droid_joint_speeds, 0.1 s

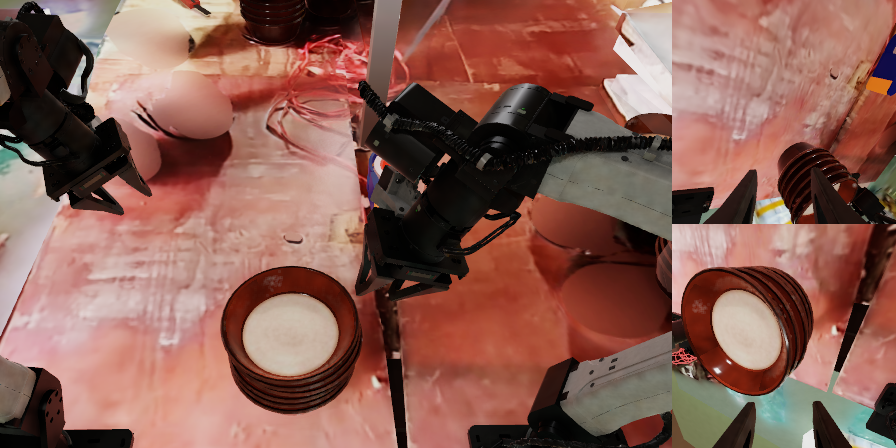R joints 56 69 70 -72 -13 51, 110 -84 205, 0 39 -92, 12 -91 -39, 39. L joints -6 78 76 -75 21 -32, 256 222 200, 16 -39 -91, 37 -83 42, 39. Camera -255 -8 694, 69 -5 -73, -3 -100 4

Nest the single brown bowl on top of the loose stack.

[-0.02, 0.03, 0.02, -0.01, -0.01, 0.03, 0.57, 0.00, 0.00, 0.00, 0.00, 0.00, 0.00, 0.58]
